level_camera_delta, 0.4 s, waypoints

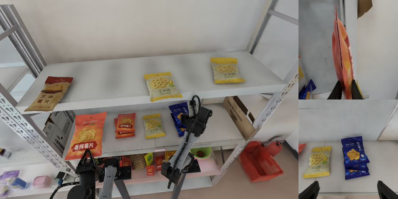R 227 745 631, -7 53 85, 100 -1 9, 93. L -280 610 321, -20 -16 97, 2 -99 -16, 18. Camera 1068, -2 69 73, 100 3 0

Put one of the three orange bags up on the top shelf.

R500500500 L509408508508500500498
